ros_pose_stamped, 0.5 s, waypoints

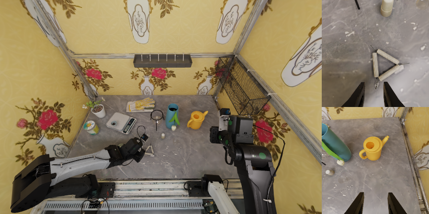R 212 -324 293, 70 -6 -71, -8 -100 0, 34. L 202 62 63, 43 -35 -83, -63 -77 -1, 27. Camera -60 -59 800, 64 0 -77, -1 -100 -1
right_pose: {position: {x: 0.2117, y: -0.3236, z: 0.2933}, orientation: {x: 0.924, y: -0.036, z: 0.380, w: 0.016}}
right_gripper: {position: 0.0341}
left_pose: {position: {x: 0.2019, y: 0.0618, z: 0.0630}, orientation: {x: 0.901, y: -0.323, z: 0.275, w: 0.094}}
left_gripper: {position: 0.0269}

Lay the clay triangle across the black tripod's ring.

right_pose: {position: {x: 0.2117, y: -0.3236, z: 0.2934}, orientation: {x: 0.924, y: -0.036, z: 0.380, w: 0.016}}
right_gripper: {position: 0.0337}
left_pose: {position: {x: 0.2189, y: 0.0430, z: 0.0500}, orientation: {x: 0.907, y: -0.288, z: 0.293, w: 0.095}}
left_gripper: {position: 0.0263}
